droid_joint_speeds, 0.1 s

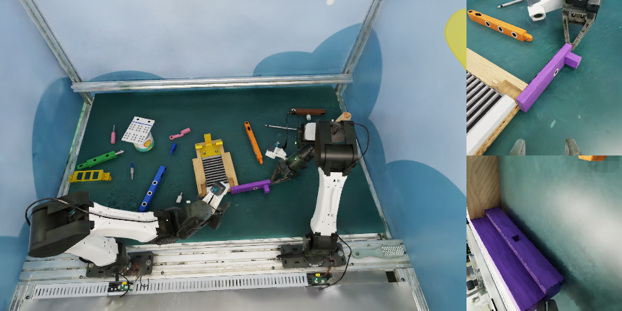R joints -4 125 73 -71 -43 -43, 267 -211 23, -36 71 -61, 25 -56 -79, 0. L joints -75 81 27 22 -26 -16, 163 -27 105, 62 -62 -48, -71 -70 0, 29. Camera -196 -40 946, 54 -3 -84, -5 -100 0

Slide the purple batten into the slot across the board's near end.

[0.07, -0.04, -0.05, 0.04, -0.07, 0.07, 1.00, 0.00, 0.00, 0.00, 0.00, 0.00, 0.00, 0.69]
